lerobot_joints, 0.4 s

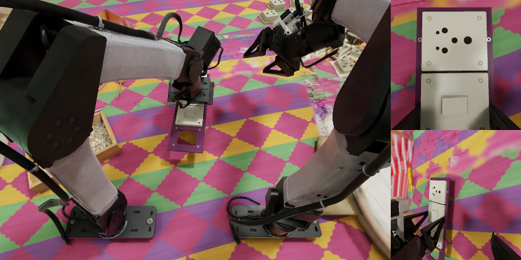R joints -13 95 77 -56 -38 2, 366 -168 171, 35 56 -75, -4 -79 -61, 75. L joints -34 98 60 -30 -10 -26, 333 5 67, 43 -7 -90, -10 -99 2, 74. Camera -86 1 565, 52 -1 -85, 0 -100 1
{"right_j1.pos": -13.1, "right_j2.pos": 95.4, "right_j3.pos": 77.0, "right_j4.pos": -56.1, "right_j5.pos": -37.8, "right_j6.pos": 1.6, "right_grip.pos": 82, "left_j1.pos": -33.8, "left_j2.pos": 97.6, "left_j3.pos": 60.1, "left_j4.pos": -29.6, "left_j5.pos": -10.2, "left_j6.pos": -25.8, "left_grip.pos": 81}

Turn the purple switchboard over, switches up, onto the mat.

{"right_j1.pos": -13.8, "right_j2.pos": 94.2, "right_j3.pos": 78.5, "right_j4.pos": -56.8, "right_j5.pos": -37.8, "right_j6.pos": 0.6, "right_grip.pos": 82, "left_j1.pos": -32.1, "left_j2.pos": 101.0, "left_j3.pos": 57.3, "left_j4.pos": -23.5, "left_j5.pos": -13.7, "left_j6.pos": -28.8, "left_grip.pos": 63}
